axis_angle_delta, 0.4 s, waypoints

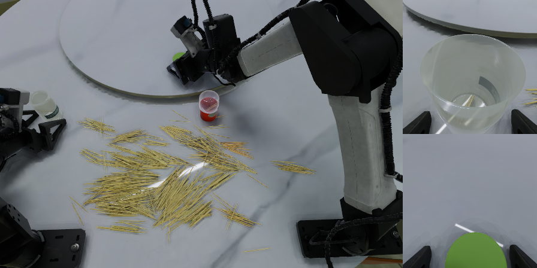R 479 24 41, 56 65 -51, 75 -66 0, 79. L 308 356 14, 83 -40 -38, -41 -91 6, 79. Camera -86 2 561, 53 -4 -85, -4 -100 3

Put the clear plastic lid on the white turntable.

right position: -0.4 -0.5 2.8; rotation: 0.77 0.36 -0.52 0.6; gripper: 8.0
left position: -0.5 0.2 2.7; rotation: -0.26 -0.92 -0.31 1.2; gripper: 8.0
